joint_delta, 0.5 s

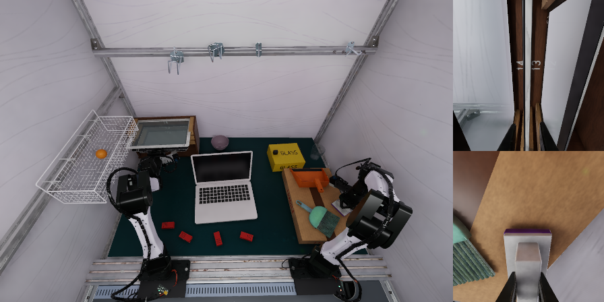R joints -39 96 73 -66 2 -66, 229 -492 93, -1 -2 -100, 48 -88 2, 20. L joints 14 120 57 62 13 87, 549 408 153, 100 3 -1, -1 0 -100, 24. Camera -134 52 890, 66 0 -75, -1 -100 0

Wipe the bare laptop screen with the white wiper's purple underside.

R501500498491495498480 L500500500500500500499
